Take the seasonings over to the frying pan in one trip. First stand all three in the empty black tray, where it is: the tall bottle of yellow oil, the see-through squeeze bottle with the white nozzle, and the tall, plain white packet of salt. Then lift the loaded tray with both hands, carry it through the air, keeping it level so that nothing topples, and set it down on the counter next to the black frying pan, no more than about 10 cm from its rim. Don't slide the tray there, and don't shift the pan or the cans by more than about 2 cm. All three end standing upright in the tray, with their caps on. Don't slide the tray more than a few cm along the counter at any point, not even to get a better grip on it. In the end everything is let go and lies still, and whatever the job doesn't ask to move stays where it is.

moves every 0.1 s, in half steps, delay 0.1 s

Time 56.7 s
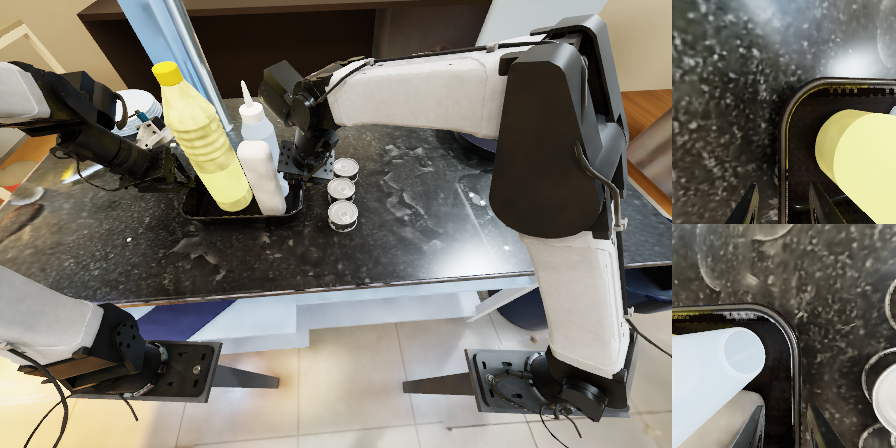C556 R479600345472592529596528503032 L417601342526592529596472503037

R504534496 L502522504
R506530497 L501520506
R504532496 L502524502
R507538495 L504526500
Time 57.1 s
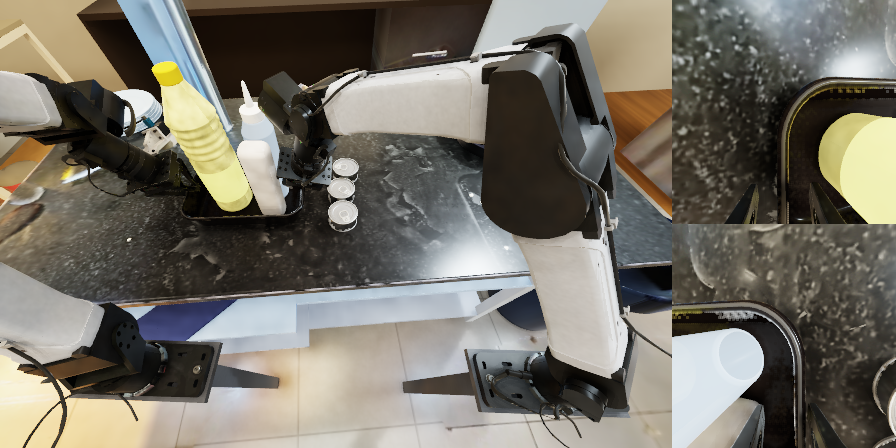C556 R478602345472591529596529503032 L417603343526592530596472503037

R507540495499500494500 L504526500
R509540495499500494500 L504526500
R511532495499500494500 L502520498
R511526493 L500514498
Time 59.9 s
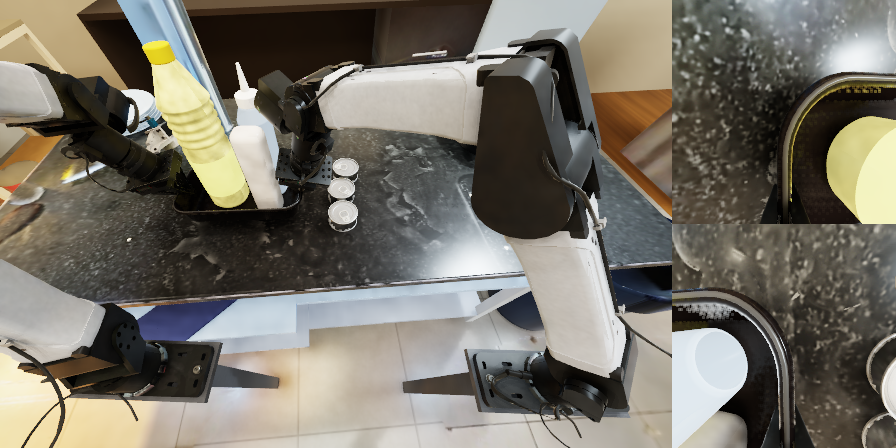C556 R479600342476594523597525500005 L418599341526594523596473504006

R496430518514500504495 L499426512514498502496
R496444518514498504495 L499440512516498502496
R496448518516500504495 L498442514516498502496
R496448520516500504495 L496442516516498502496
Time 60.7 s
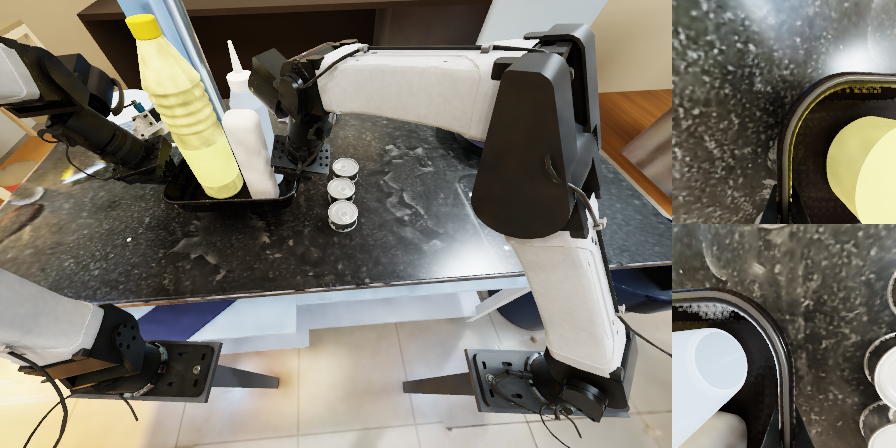C556 R477594343474593524596527502005 L417593341523594526597474505006

R508480505506502499495 L509486509506502497496
R508488503 L509494507504502496496
R506492503 L507498507
R506494503 L507500507
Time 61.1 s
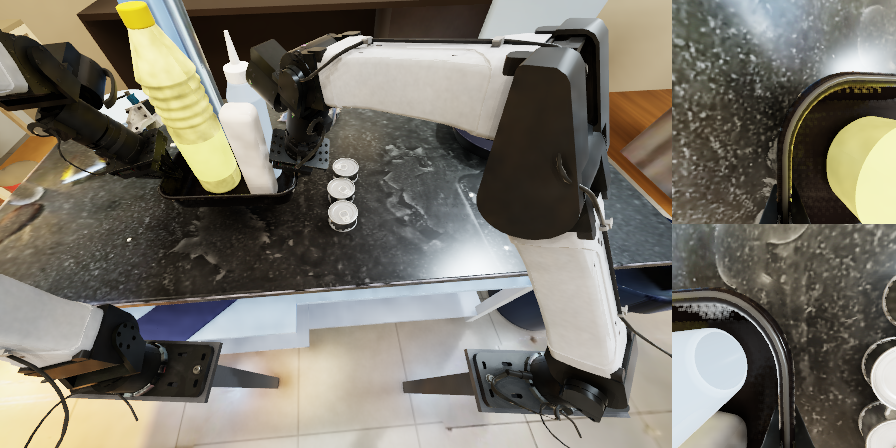C556 R477592344473593527596527503005 L417590342523593529597475504006

R504496502 L506500505
R502496502 L504500504
hold
hold
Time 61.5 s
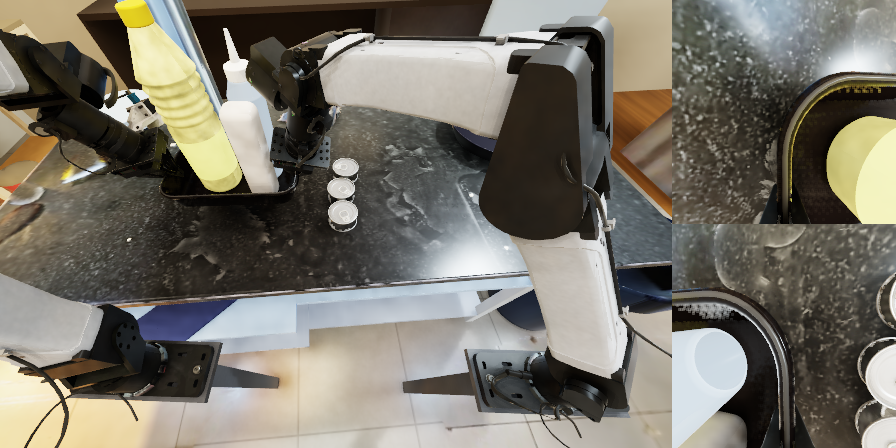C556 R478591344474592528597526503005 L418590342524593529596474504006

hold
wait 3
R516502500 L518502502
R534502500 L534502502
R559504498 L560502501
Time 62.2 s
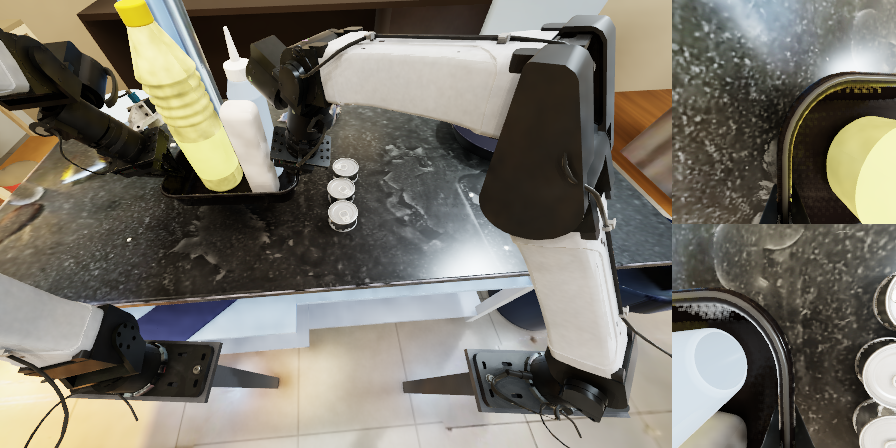C556 R479591344475593528597525502005 L419590343525592529596473503006

R569506497 L572502500
R574508500 L579504496
R574512500500494504495 L579506493500494504496
R555516498500492504495 L559508490500494504496
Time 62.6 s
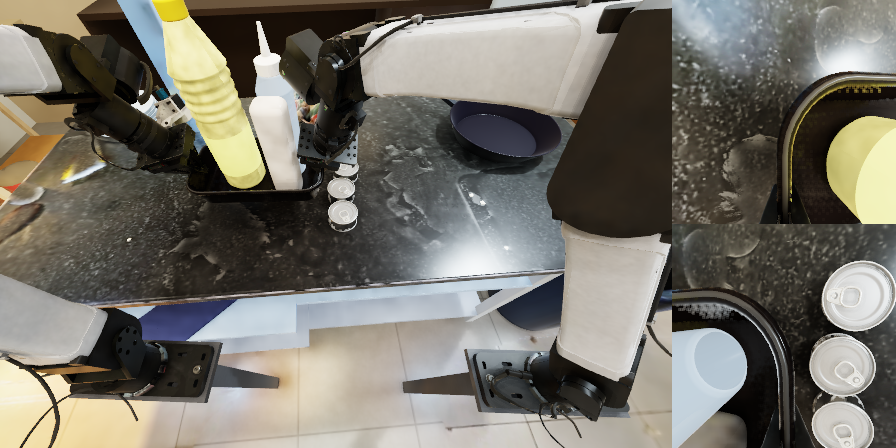C556 R493589344477593529597524500005 L432589344527592529596472501006

R554516500500492504495 L559508492500492504496
R558518502499492506495 L561508493499492506496
R558518502499494506495 L559510490499494506496
R562516501499492506495 L565508493499494506496
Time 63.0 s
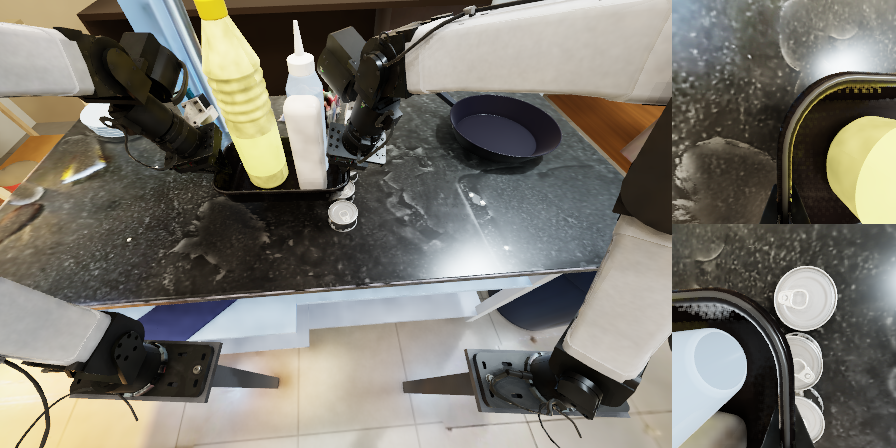C556 R507589344477593528597524500005 L446589344527592528596472501006

R564516503501494506495 L567508497502494504496
R558516504501494506495 L560508501501494506496
R564514507501494506495 L566508505501494506496
R567514511501496506495 L571508512501496506496
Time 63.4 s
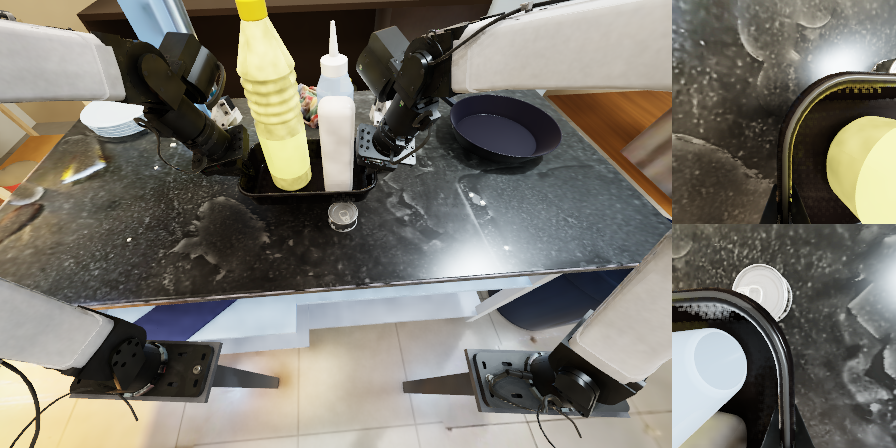C556 R518589343477593527597524501005 L458589342526592528596472503006

R563516511501496506495 L567508513503496506496
R567514511503496506495 L571508514504498504496
R567514511503496506495 L571508514503496506496
R561512511503498506495 L567506515505498507496
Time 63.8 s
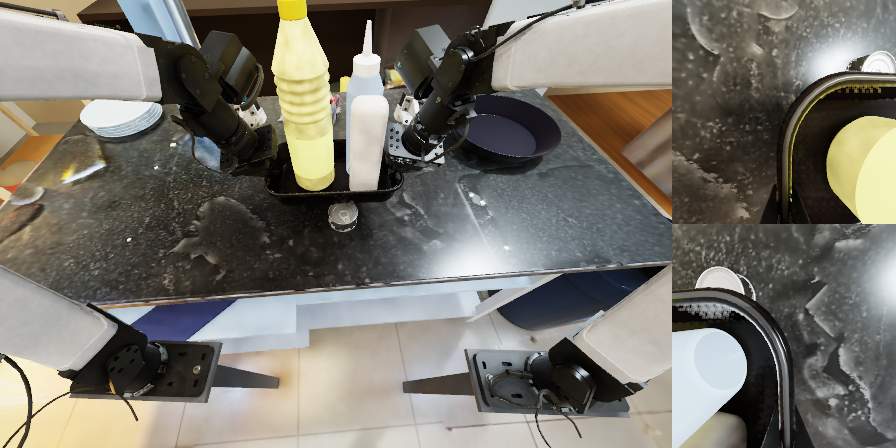C556 R529589343477593527597524501005 L469589342526593527596472503006

R567512513503496506495 L571506516505498507496
R567512511503496506495 L573506514505496507496
R563512509503496506495 L567506513505498507496
R568512507503496506495 L571508512503498506496
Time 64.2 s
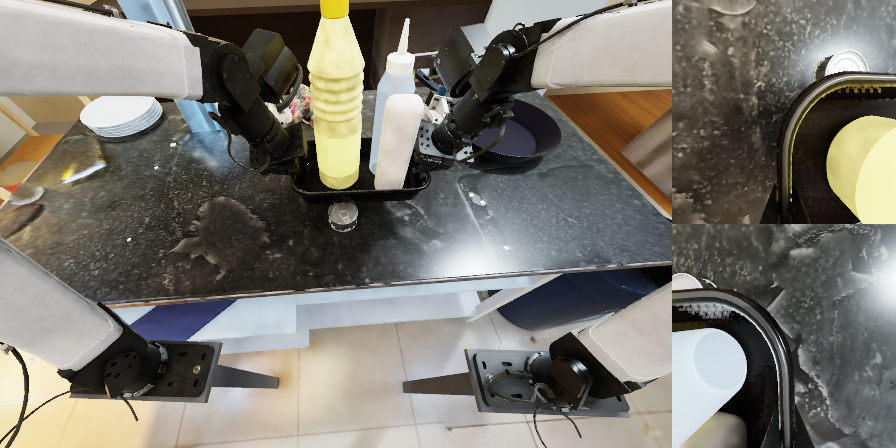C556 R542589344477593527597524501005 L482589343526592528596472503006

R568512507503496508495 L573508512503498506496
R561512509503496508495 L567506511505496507496
R566510507503496508495 L569506510505496507496
R566510507503496508495 L571506510505496507496
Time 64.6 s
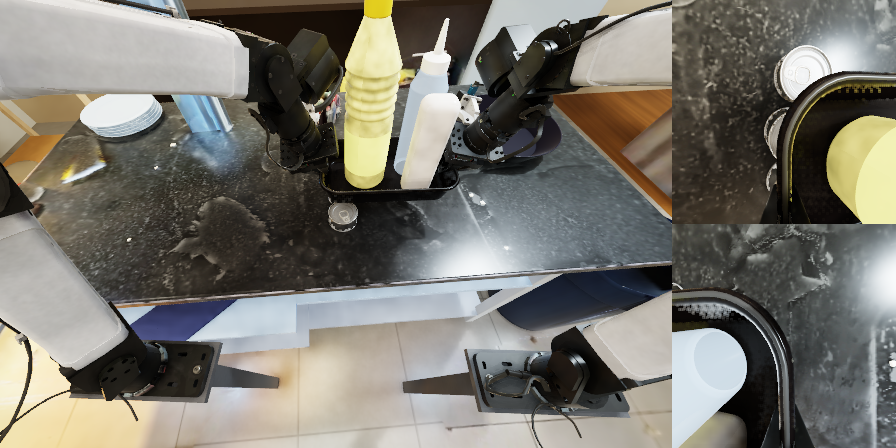C556 R557590344477593527597524501005 L496589343526593528596472503006

R559510508503496508495 L565504511505498507496
R563510509503496508495 L569506512505498507496
R566510507503496508495 L571506512505496507496
R559508510505496509495 L565504511507496509496
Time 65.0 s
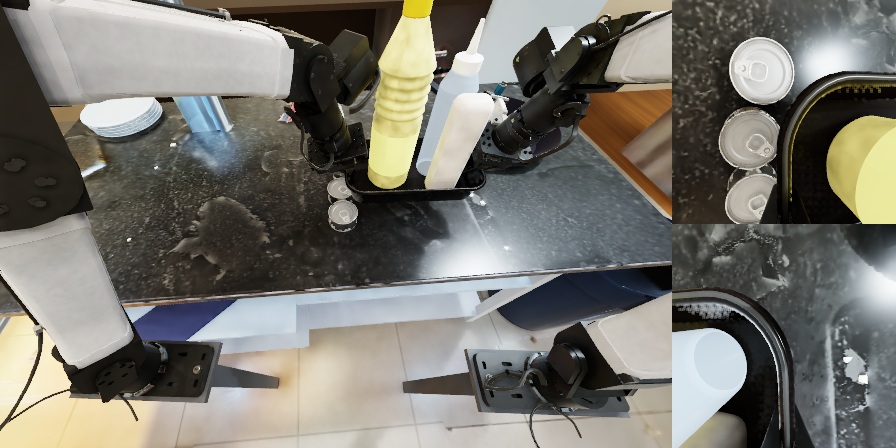C556 R569590344477594526597524500005 L509589343526593526596472503006

R563510513505494509495 L569506514507496507496
R563510517507494509495 L569508514507494509496
R550510520507494511495 L555508516509494509496
R536532524507492511495 L542532517509492507496
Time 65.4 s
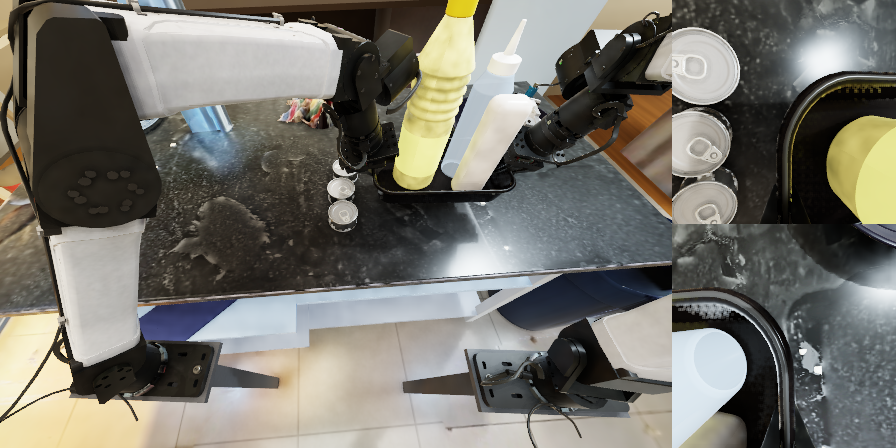C556 R583590343478594527597524498005 L523589343527593526596472500006

R523554525507490511495 L527552515507492509496
R507552527507492513495 L510548517507492509496
R497560526509494511495 L504556523509494509496
R489558525509494511495 L496556522511494509496
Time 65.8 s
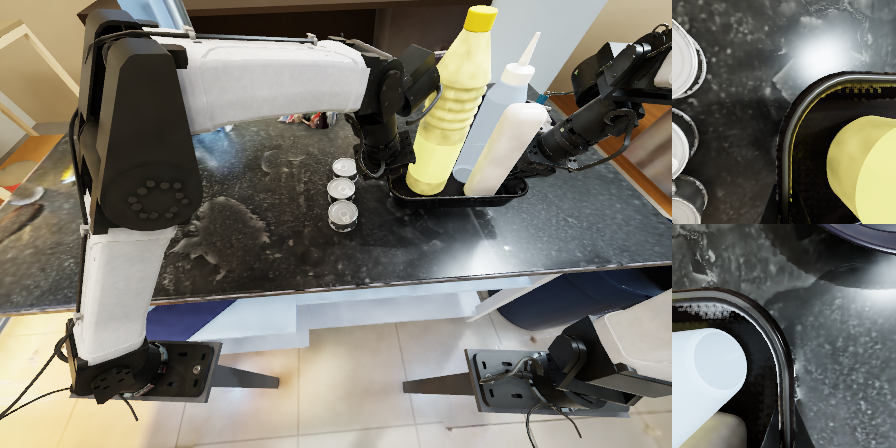C556 R587594342478594525597523499005 L527594342527593525596472502006

R485558527511494511495 L492556521511494509496
R487558529511494511495 L490558521511494507496
R487554527511494511495 L492554521511494507496
R487548527511494511495 L492548521511494507496
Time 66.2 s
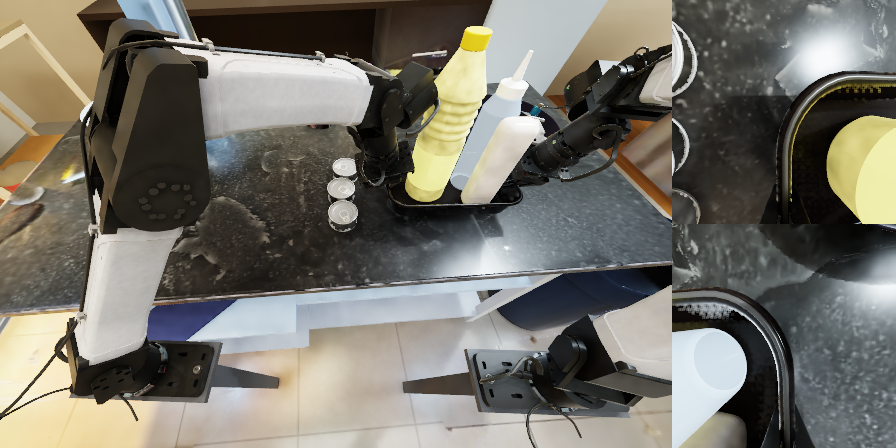C556 R588600342477594525597524499005 L527599342526593524596472503006

R487540527511496511495 L491540523511496507496
R485538525511496511495 L490538521511496507496
R485538523509496511495 L490540521511496507496
R485540523509496511495 L488542521511496507496
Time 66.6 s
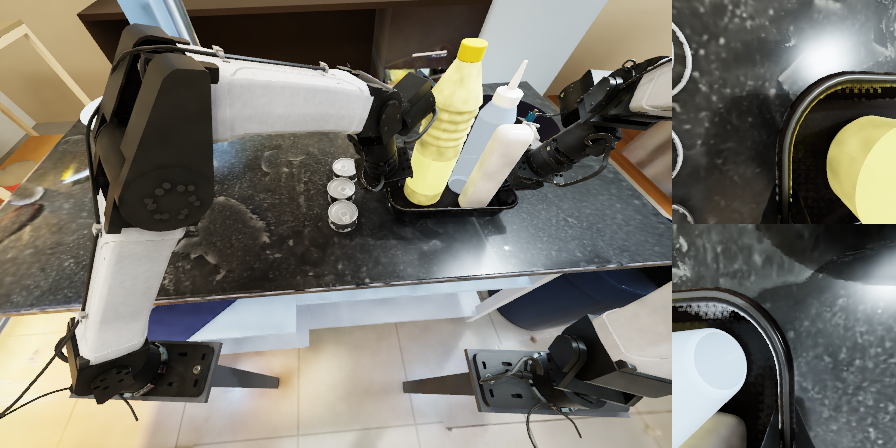C556 R588603343477594525597524500005 L527603342526593525596472503006

R486542521509496511495 L488542519511496507496
R486538521509496511495 L488538519511496507496
R484532518509496511495 L488532519511496507496
R484526520507496511495 L488526519511496509496
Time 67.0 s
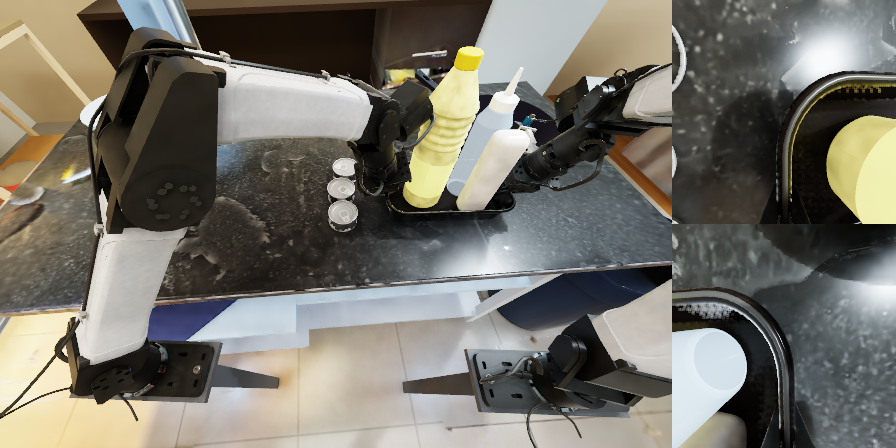C556 R588605343477594526597524500005 L527605343526593525596472503006

R484524518507496511495 L488524519509496509496
R484524518507496511495 L486524519509496509496
R486524519507496511495 L488522519509496509496
R486520517507496511495 L488520517509496507496
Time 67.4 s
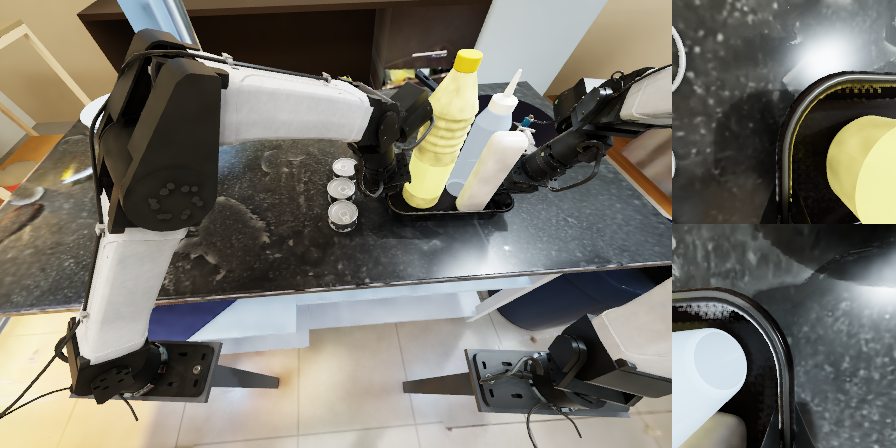C556 R588607344476594526597524500005 L527606343526593526596473503006

R487510513507498509495 L491514513508498505496
R489502505503498506495 L493510509506498503496
R492502499 L494508503
R490502495 L492508499
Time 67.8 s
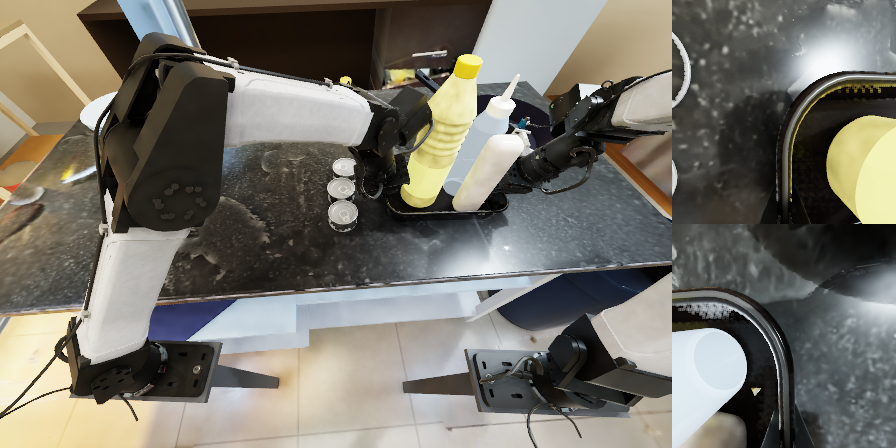C556 R587608346475592529597525502005 L527607345524592530596474503006

R491500493497500506495 L492508499
R493500493 L492508497
R493500493 L494508499
R493500493 L494506497
R493500493 L494506499
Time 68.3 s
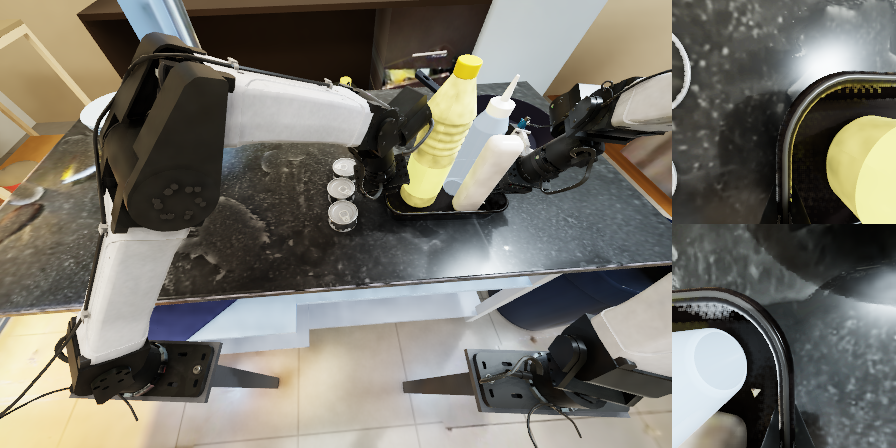C556 R587608346475592530597526502005 L527607345525592530596473503006

R492500495 L494506499
R493500493 L494506497
R492500495 L494506497
R492500495 L494506499
R492502495498500504525 L494506497500500504530
R492502495498500504525 L494506497500500504530
R495502493498500502519 L494506497498500504520
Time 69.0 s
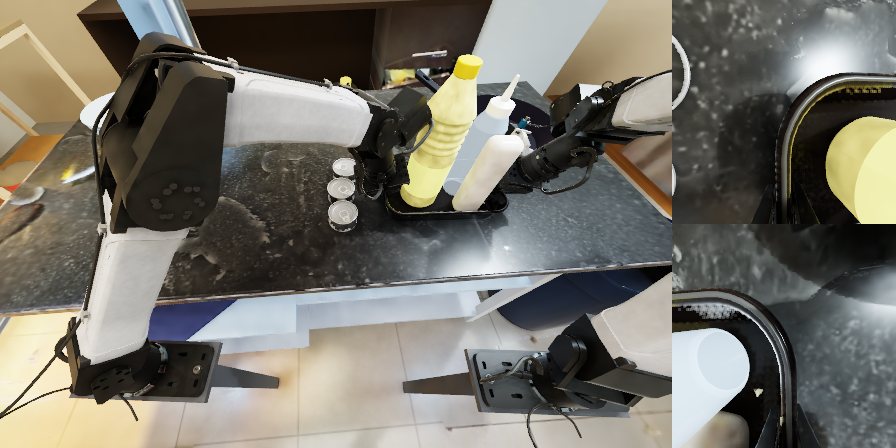C556 R586608346471591530596529503028 L527607345525592531596473503034

R505504492 L493506493
R509506493497500494500 L493506493
R509506493497502494500 L493506493
R509506493497502494500 L494506495
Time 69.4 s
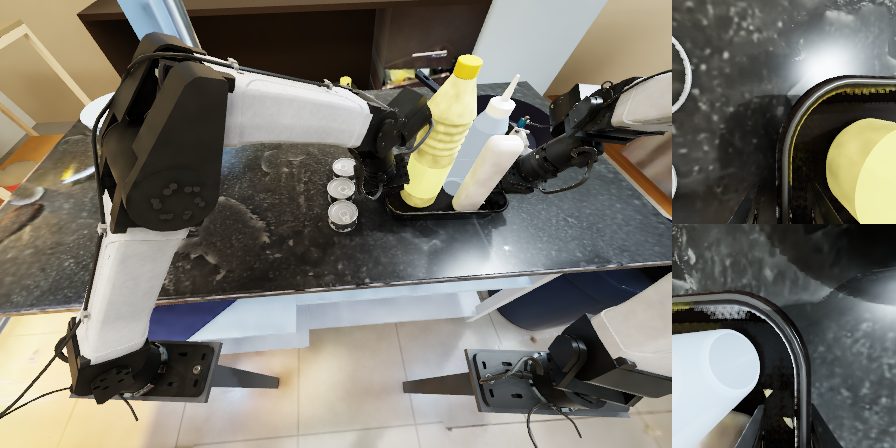C556 R585608347470591530595530503029 L527607345524592531596473503034

R509506493497502494500 L496504496
R505504494
R503502494
hold
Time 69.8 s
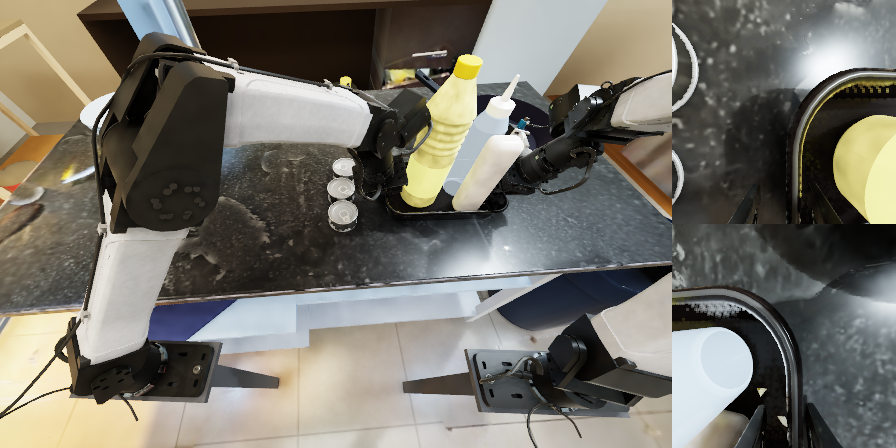C556 R586608346473592529596528502029 L526608344523593530597475503034

L504500502
L504500502
L504500502
hold
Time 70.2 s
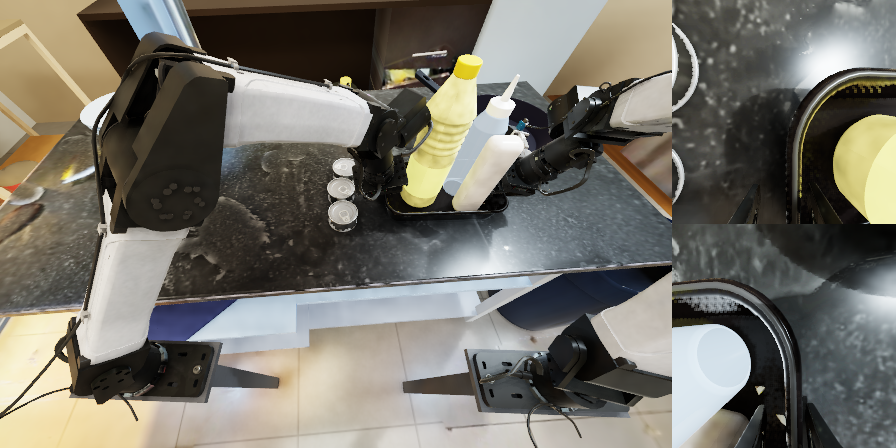C556 R586609345473592528596527502029 L526607344523593530597475503034

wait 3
L500504500
hold
R506480503 L496486500
R510464501 L492468499
R516446504 L486450498
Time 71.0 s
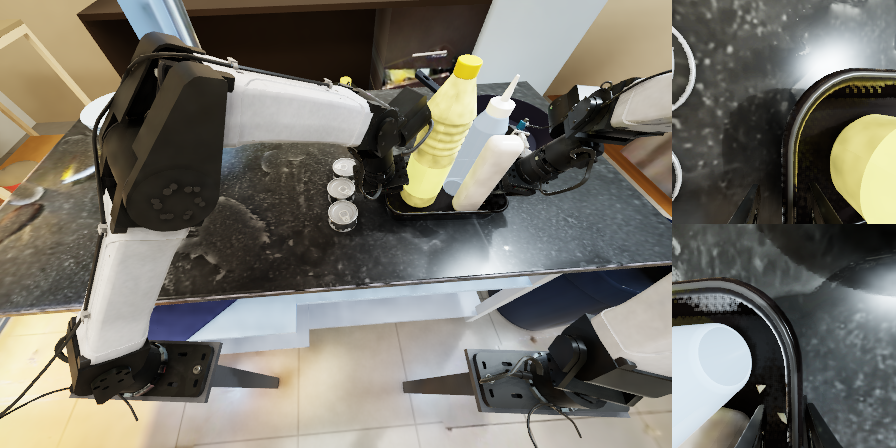C556 R586608345473592528596527502029 L526607344523593529597475503034

R519434510 L482436498
R525424511 L476418497
R526420505 L472396499
R531414493506498503500 L466374494511496495500
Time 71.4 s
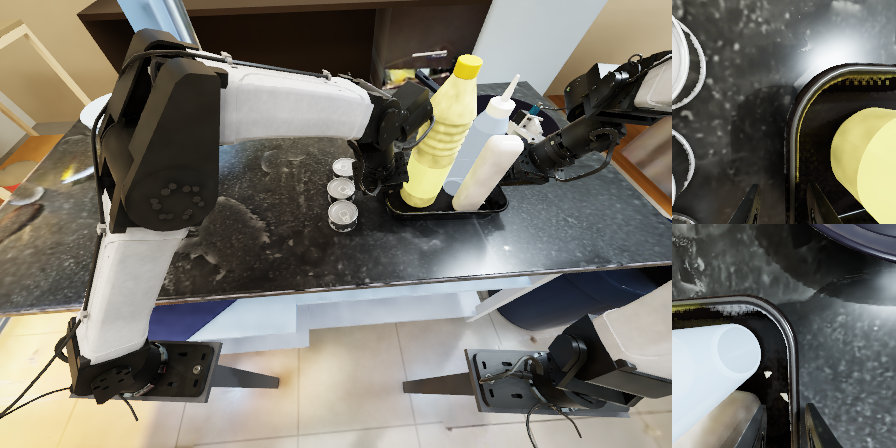C556 R589598346474592529596527501029 L524603343521594527597477502034

R534410484512500503500 L459364488519494494500
R533418477516500504500 L458376481523494496500
R528426479518500504500 L454398477522492500500
R515452492514498504500 L464440484516492504500
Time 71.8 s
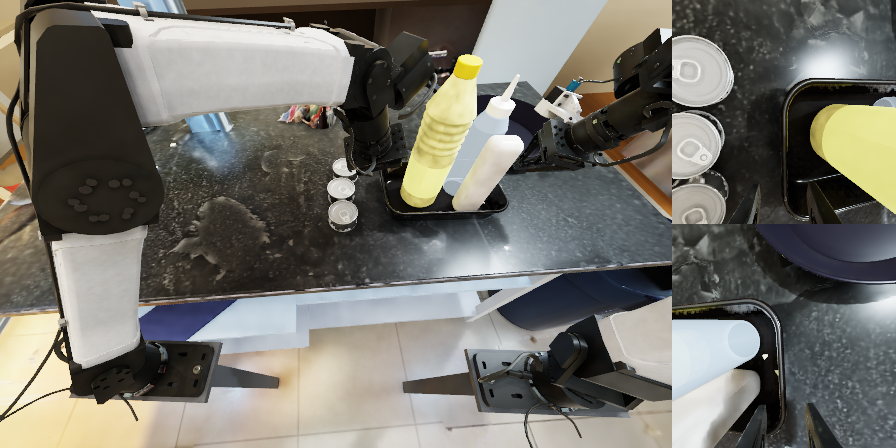C556 R594587343475590535596527500029 L521587343525591534596473502034

R504474500508496505500 L473472487510494505500
R499490506504494504500 L479488494506494505500
R499492508504496502500 L480488496504494502500
R501492510 L482484496504494500500
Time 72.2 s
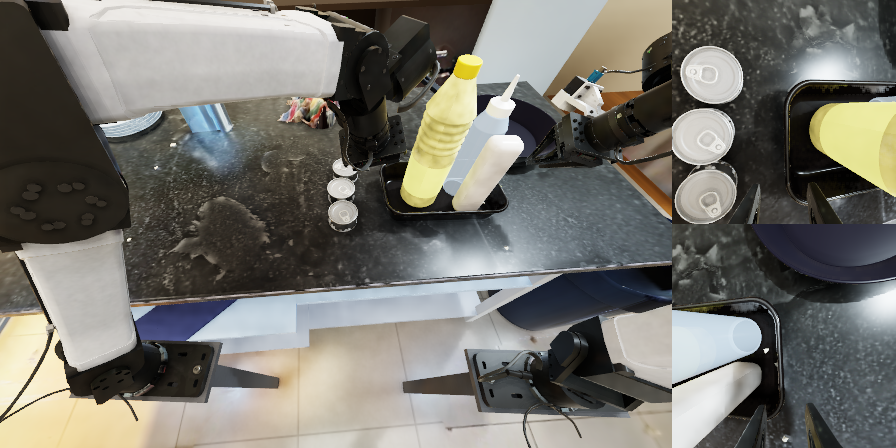C556 R596583341474589537596528500029 L519583341523590538597474501034

R501492512 L484484496504494500500
R503492512 L486482498504496500500
R503494510 L494480499
R501500506 L496484500
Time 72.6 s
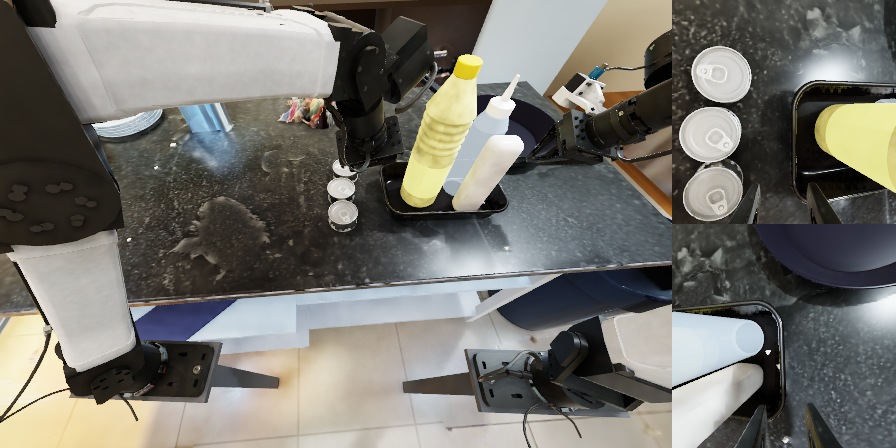C556 R596581343473588539596528502029 L517582341522589539597475503034

R500506502 L498494498
R500508500
R502508500 L500506498
R502506500 L500506498
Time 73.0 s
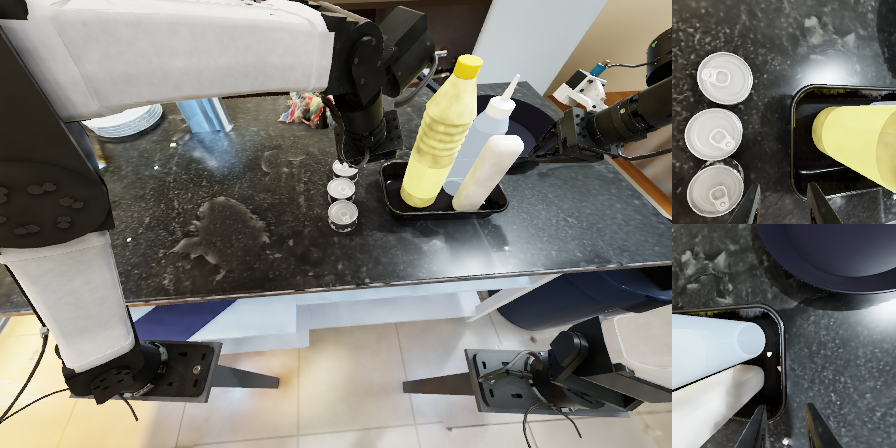C556 R596581343473588539596528502029 L517580341522589540597475503034

R500506500 L502506500
L502504500
L502504500
L502504500
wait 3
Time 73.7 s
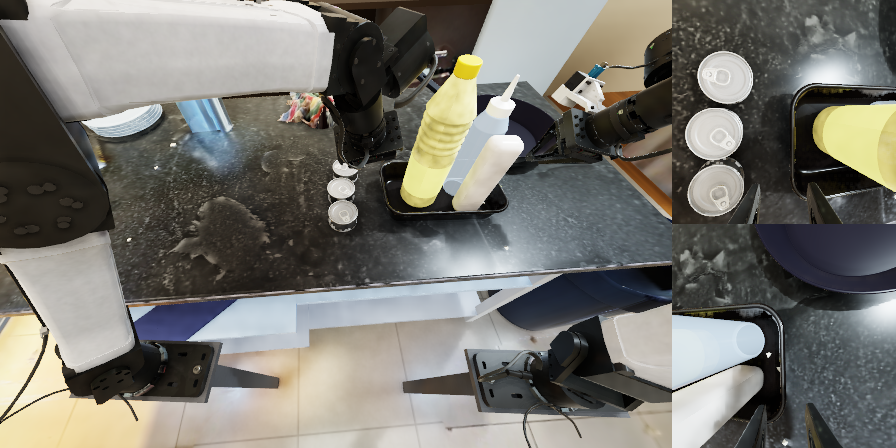C556 R596582343473588539596528502029 L517581341522589540597475503034

hold
hold
hold
hold
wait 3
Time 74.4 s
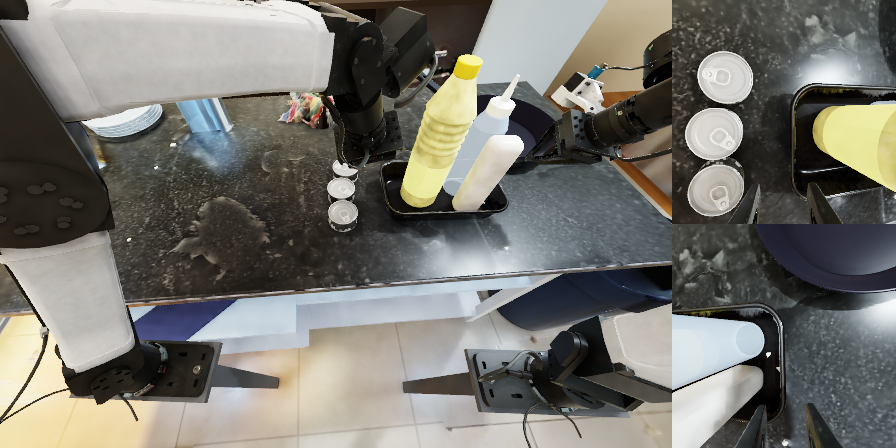C556 R596582343473588539596528502029 L517581341522589540597475503034

hold
hold
hold
hold
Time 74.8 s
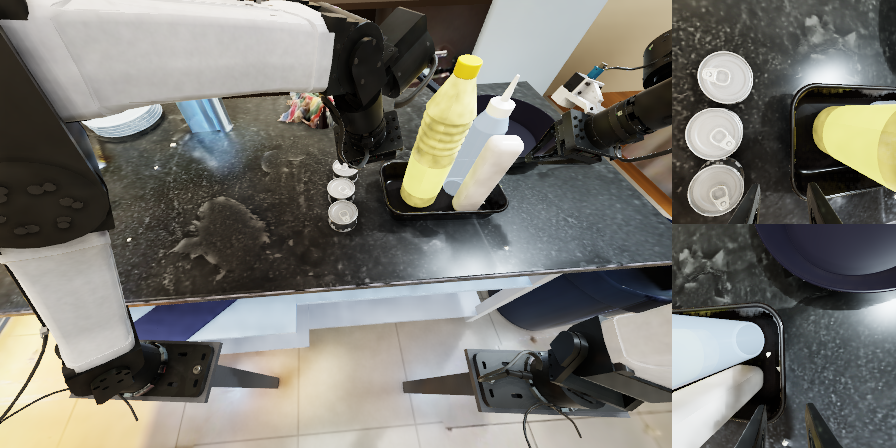C556 R596582343473588539596528502029 L517581341522589540597475503034

hold
hold
hold
hold
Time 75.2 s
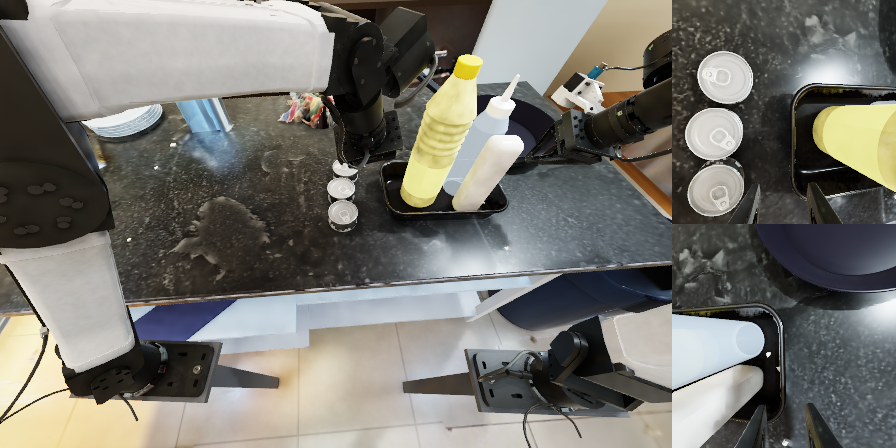C556 R596582343473588539596528502029 L517581341522589540597475503034

done
